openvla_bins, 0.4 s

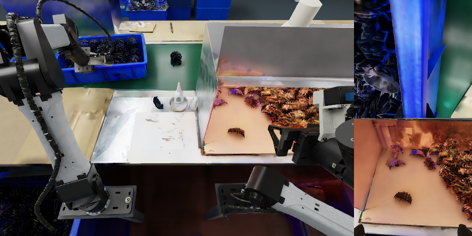R 267 25 377, -7 -38 92, 100 -3 6, 93. L -377 -222 724, -8 9 99, 10 99 -8, 18. Camera 551, 1 -57 -82

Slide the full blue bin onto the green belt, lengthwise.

128 128 128 128 128 128 255 115 127 138 120 131 131 42
